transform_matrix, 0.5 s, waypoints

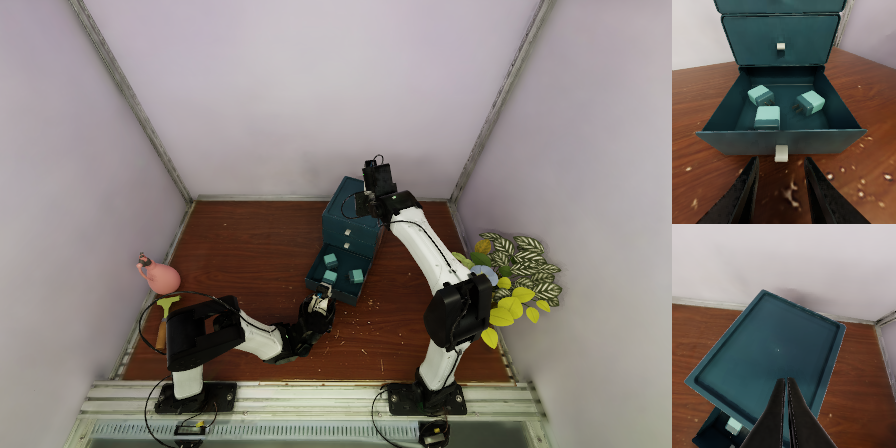R 483 -160 281, 74 7 -67, 11 -99 3, 2. L 263 -34 60, 86 -33 -38, -36 -93 -1, 47. Camera -113 -58 898, 63 0 -77, 1 -100 1
right matrix: 0.663 0.115 0.740 0.483 0.099 -0.993 0.066 -0.160 0.742 0.030 -0.670 0.281; gripper: 0.002
left matrix: 0.351 -0.364 0.863 0.263 -0.144 -0.932 -0.334 -0.034 0.925 -0.007 -0.379 0.060; gripper: 0.047

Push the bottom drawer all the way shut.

right matrix: 0.547 0.226 0.806 0.525 0.129 -0.974 0.186 -0.189 0.827 0.003 -0.562 0.272; gripper: 0.000
left gripper: 0.046
